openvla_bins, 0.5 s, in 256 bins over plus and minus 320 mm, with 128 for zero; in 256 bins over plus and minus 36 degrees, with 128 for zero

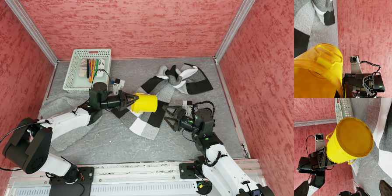R 89 73 763, -81 -35 46, 16 63 76, 93. L -51 3 780, 92 -12 37, 28 -44 -85, 5. Camera 868, 0 -51 -86

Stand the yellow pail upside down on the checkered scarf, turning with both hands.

126 129 127 113 112 138 252 126 134 130 117 150 131 0
